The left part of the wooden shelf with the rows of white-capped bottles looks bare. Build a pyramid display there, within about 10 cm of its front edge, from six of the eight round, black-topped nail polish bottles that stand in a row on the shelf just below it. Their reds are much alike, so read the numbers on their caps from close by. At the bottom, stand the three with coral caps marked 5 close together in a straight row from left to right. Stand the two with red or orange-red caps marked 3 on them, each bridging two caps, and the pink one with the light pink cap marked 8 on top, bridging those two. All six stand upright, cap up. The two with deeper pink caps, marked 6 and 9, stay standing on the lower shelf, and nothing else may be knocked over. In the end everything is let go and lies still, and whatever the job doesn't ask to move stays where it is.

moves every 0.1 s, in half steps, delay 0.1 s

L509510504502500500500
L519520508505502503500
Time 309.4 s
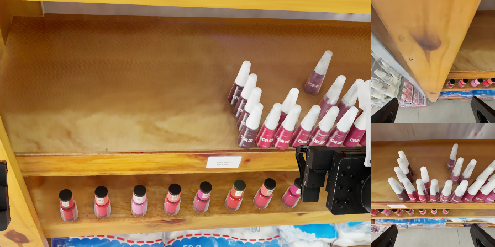C550 R558601328490552585599502511094 L447604314494556583600498509095

L540546521513500505485
L558564533524496503485
L572574544534492501479
L576568553544486497487
L575562559550480495482
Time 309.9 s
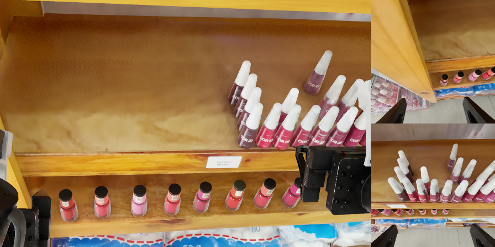C550 R558601328490552585599502511094 L459622317497554584600505501071

L573560559555478491488
L567564551557472490486
L560564544560470486492
L553556538563466483490
L546558533563462481494
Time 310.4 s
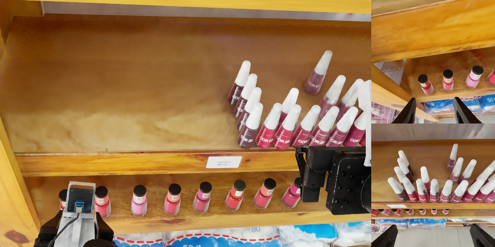C550 R558601328490552585599502511094 L477653325488536592599514508047

L528550539558466478495
L513546546552470478500
L500512547542476476500
L496480546536484475500
L489460530527488479500
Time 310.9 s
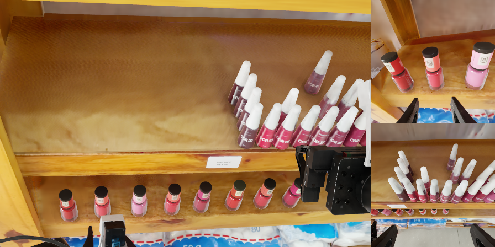C550 R558601328490552585599502511094 L482670331478519596597511520043

L488472516517490487500
L491486504509494496500
L491494502504494499500
L490500500504494501500
L490502500502494502500
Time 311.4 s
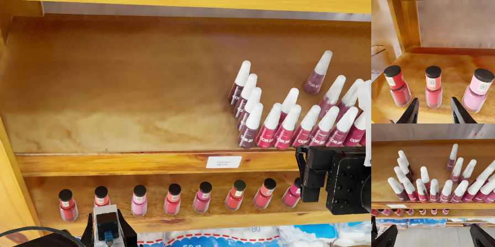C550 R558601328490552585599502511094 L482666334477512597597501523043

L490502500
L494500501
L496498501
hold
hold
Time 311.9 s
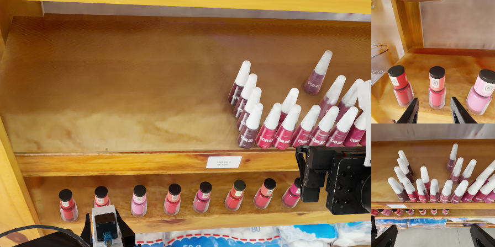C550 R558601328490552585599502511094 L481666334475511596597501525043

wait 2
L503494503
L505488507
L502484519
L500482529
L498482536
L502484539
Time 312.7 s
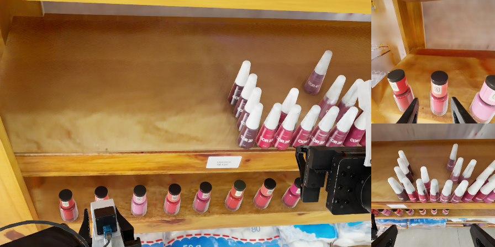C550 R558601328490552585599502511094 L479665337472511595596502528043

L505486534500508498495
L508490528500508500495
L511492517498510500495
L514494511498508500500
L513496505498508500494
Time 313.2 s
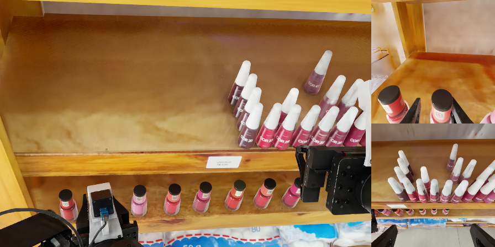C550 R558601328490552585599502511094 L477664342471511595596501529037

L513494505498508500495
L512494503500508498480
L512494503500506500482
L508494502500504498491
L506494501500504498494
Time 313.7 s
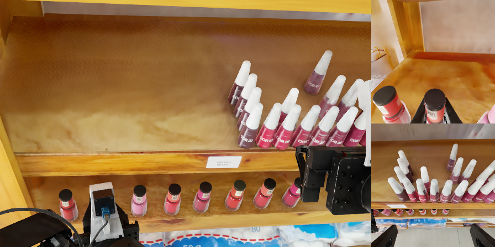C550 R558601328490552585599502511094 L478664342473511596596502527021

L506482501500502498494
L504470499500502498494
L511462470502500498504
L517462440
L519460414
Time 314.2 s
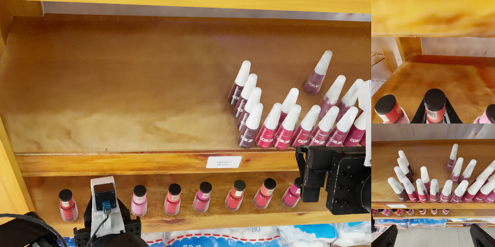C550 R558601328490552585599502511094 L480659341475511596597501525021

L519452404498498500500
L502418433500498498500
L488394463500498500500
L483384484497500503500
L486386491494502509500
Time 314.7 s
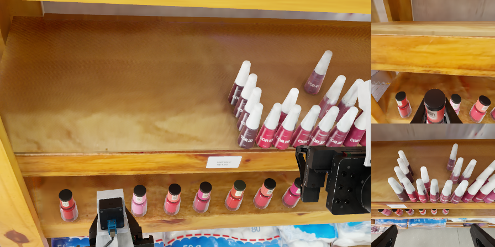C550 R558601328490552585599502511094 L486641329482509598598497518021

L497388497492506510500
L500390500491510514500
L503392503490512516500
L503392503490512516500
L503418533490512516500
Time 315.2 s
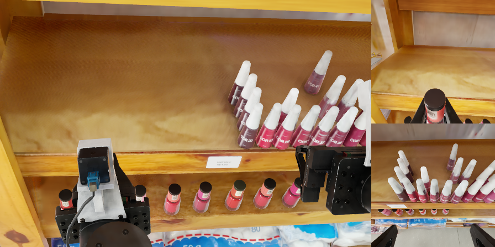C550 R558601328490552585599502511094 L485612328487508599599494513021

L499444561491510514500
L498488584489506514500
L507518592489508512500
L519532574492508508500
L519528555497508505500
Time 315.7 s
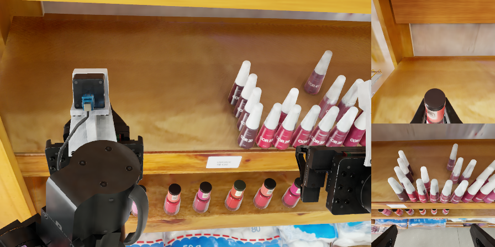C550 R558601328490552585599502511094 L481603341488512599599500512021

L520504531502506498500
L514484519508504493500
L512476513510502494500
L508478510510500494500
L506482510508500493500
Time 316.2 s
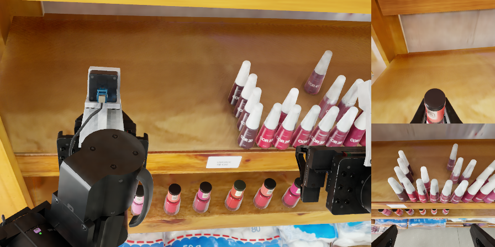C550 R558601328490552585599502511094 L483607345492515599600504508021

L506484510508500493500
L504486509505500495500
L503492507
L501496504
hold
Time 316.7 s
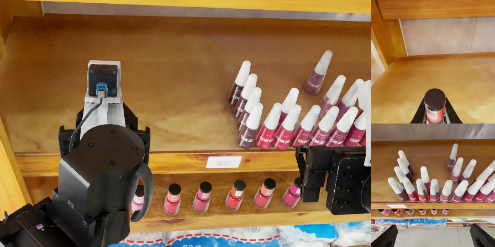C550 R558601328490552585599502511094 L484605346492512599600501508021

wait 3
L500508500
L498514502
L497520503
L497528503
L498536502
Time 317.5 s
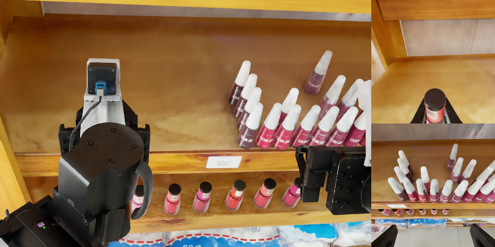C550 R558601328490552585599502511094 L484604347492511599600500508021

L498542502
L496542499
L497536497
L497530495
L499528496
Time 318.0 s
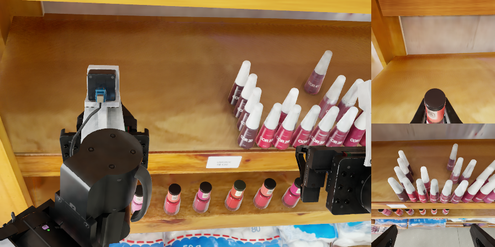C550 R558601328490552585599502511094 L484608348491511599600500509021

L499528496
L499528496
L497528495
L497526495
L497526495495500505500
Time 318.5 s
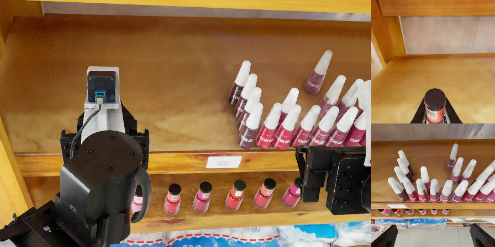C550 R558601328490552585599502511094 L484608348492510599600499509021

L497522495
L498512498
L500506498
hold
hold
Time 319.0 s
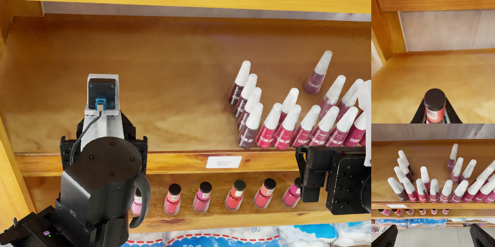C550 R558601328490552585599502511094 L483611347491512599600501509021

L500502498500500500519
L502500500500500500519
L502500500500500500528
L502500500500500500517
L503498488500500500509
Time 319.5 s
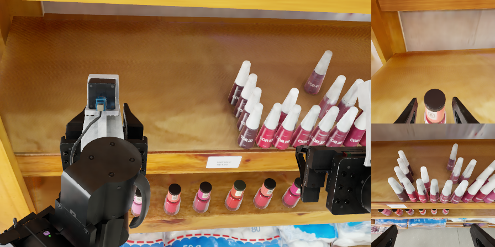C550 R558601328490552585599502511094 L483611347491512599600501509050

L503496476
L504492454
L503486431
L506490407
L506504397502494498500
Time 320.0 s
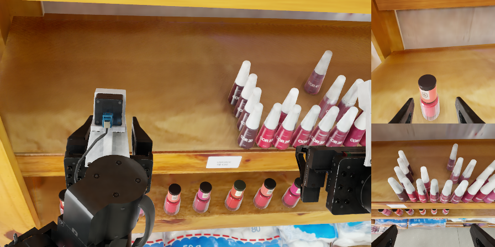C550 R558601328490552585599502511094 L486612340494512599600502505055

L522552427500490498500
L535588461500488498500
L545612491502486498494
L553616499505488495494
L559600503511490488493
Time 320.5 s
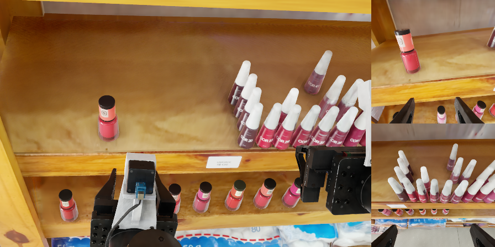C550 R558601328490552585599502511094 L496628330494514599600508504051

L561586503514492483500
L562582505514492481495
L563578510515492479500
L552566526515492477500
L535560536515492479500
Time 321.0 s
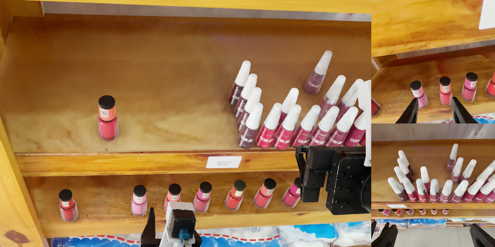C550 R558601328490552585599502511094 L508655331494513599599511505044

L515536536512492480500
L503518533510494484500
L497496524509494488500
L502488517506496491500
L506492510
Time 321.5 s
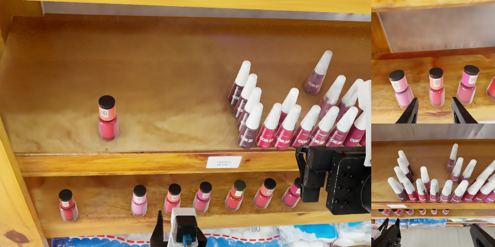C550 R558601328490552585599502511094 L511663335492509599600503508044

L505498505
L503500505
L501500504
L501502504
L500504502
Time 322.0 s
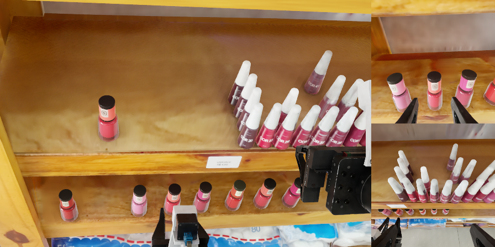C550 R558601328490552585599502511094 L512662336492508599600501508044

L498504502
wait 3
L497500505
L497500512
L496502526
L498504536
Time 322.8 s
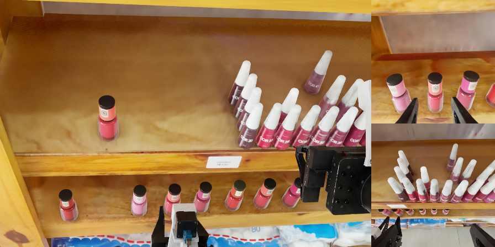C550 R558601328490552585599502511094 L511662337491507599600501509044

L501506543500504502494
L503506544498506502494
L507504532498506502500
L509504523498508502500
L512506511497508503500
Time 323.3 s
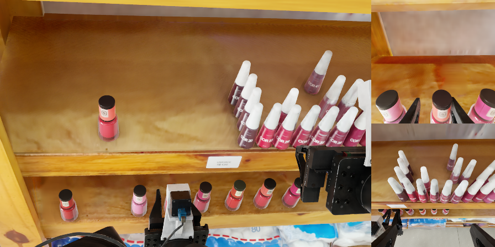C550 R558601328490552585599502511094 L509662346488507599599500512039

L512508503497506503500
L510508500497506503493
L508506500497504503493
L508506500497504503479
L508504500497504503482
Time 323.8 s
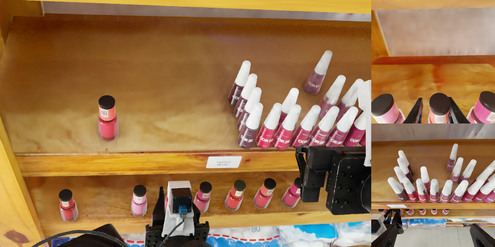C550 R558601328490552585599502511094 L510662347489507599599500511028

L506504499500504502490
L504504499500504502494
L505490497500502502494
L503476495500502500494
L507468460500502500504
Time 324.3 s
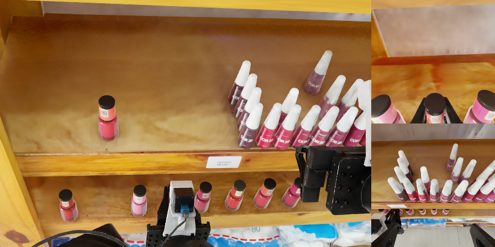C550 R558601328490552585599502511094 L510663347490508599600502509021

L508460426
L506430405
L503398402503496495500
L488356440506492489500
L473334472506488489500
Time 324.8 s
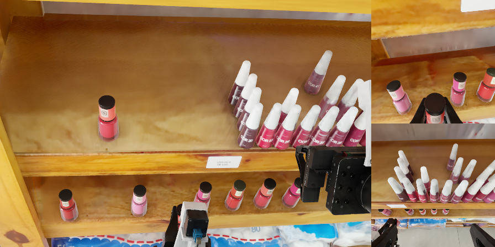C550 R558601328490552585599502511094 L515655333496510599600506503021

L466332488504488493500
L466340495500488498500
L470342498498490500500
L470344498498492500500
L457356509498492502500
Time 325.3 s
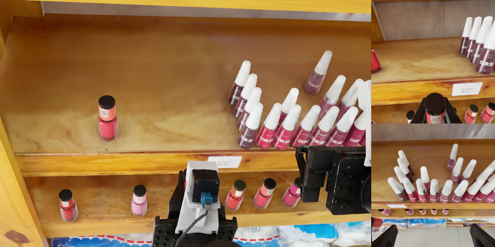C550 R558601328490552585599502511094 L513622331495507600600501505021

L447368519498492502500
L427416544497494503500
L417456562
L419488564
L430502557
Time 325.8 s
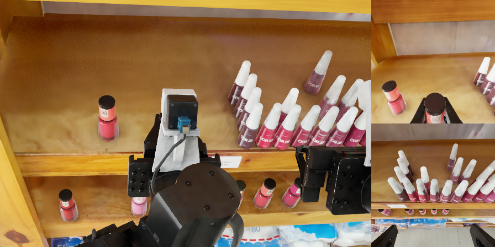C550 R558601328490552585599502511094 L500605342488509599599503512021

L454504533502508498500
L469494518506508493500
L485478503510506490500
L491472496510504490500
L492472492508502492500
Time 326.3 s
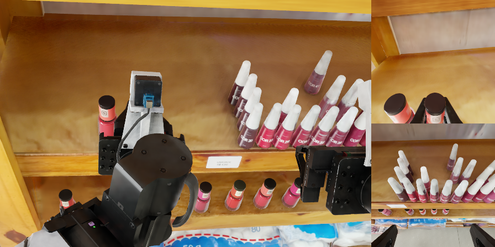C550 R558601328490552585599502511094 L494609348490512599599505509021

L490472492508500492500
L488472491508500492500
L488472491508500492500
L487472493508498492500
L491474496508498493500
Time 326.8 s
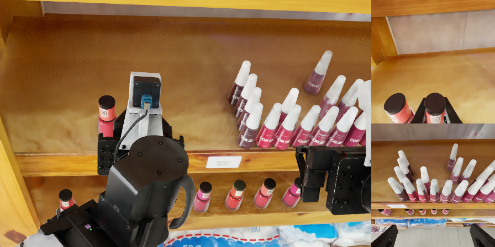C550 R558601328490552585599502511094 L494608347492511599600504507021

L494484499505498495500
L496496499
hold
hold
hold
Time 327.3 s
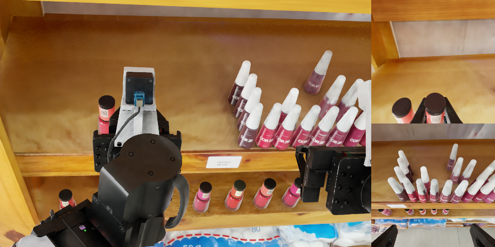C550 R558601328490552585599502511094 L493606347492508599600501508021

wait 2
L497506503
L495510505
L494516509
L496520509
L500520508
L507522506
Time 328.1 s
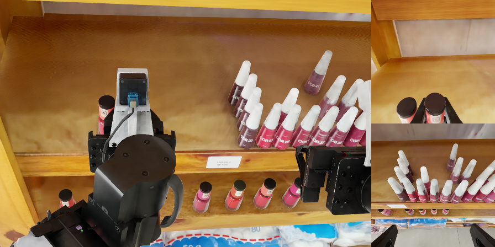C550 R558601328490552585599502511094 L491607348490508599600500510021

L509522506
L511524506
L511522506
L511522506497504503500
L511522506495504505500
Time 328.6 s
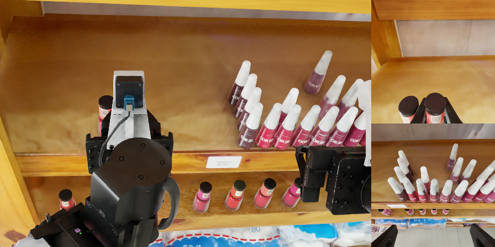C550 R558601328490552585599502511094 L491607348490506599600499510021

L513522507495504505500
L513522507495504505500
L513522507495504505500
L511518506495502505500
L507512504
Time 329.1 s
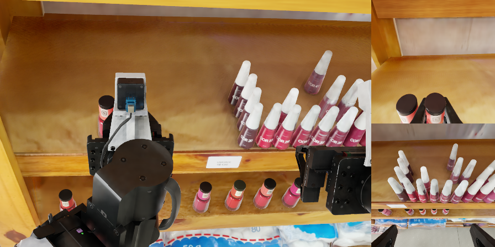C550 R558601328490552585599502511094 L491609348490507599600500510021

L506504501
L506504501
L506504501
L504504501
L504504501
L502504500
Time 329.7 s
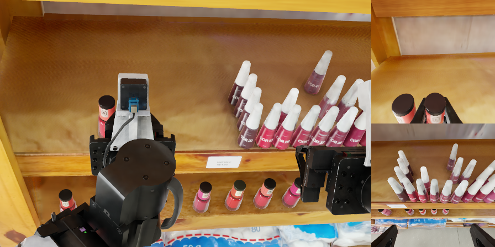C550 R558601328490552585599502511094 L491609348490508599600501510021

L502504500
L502504500
L502504498
hold
hold
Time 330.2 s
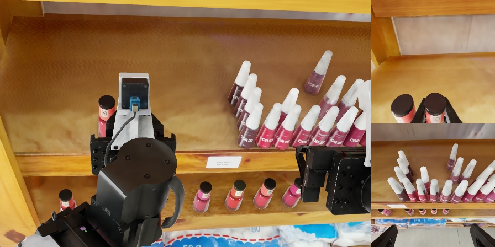C550 R558601328490552585599502511094 L491610349490508599600501510021

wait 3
L498504500500500500514
L498502500500500500507
hold
L498492500
L498478500
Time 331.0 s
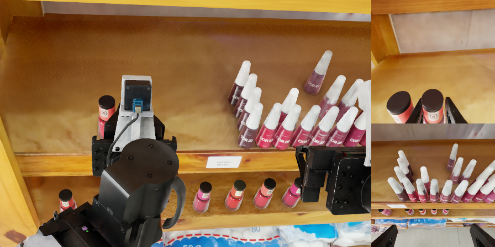C550 R558601328490552585599502511094 L492611349491510599600503509029

L498468500
L498454498
L498438498505500495500
L497424497505500495500
L495418497508500493500
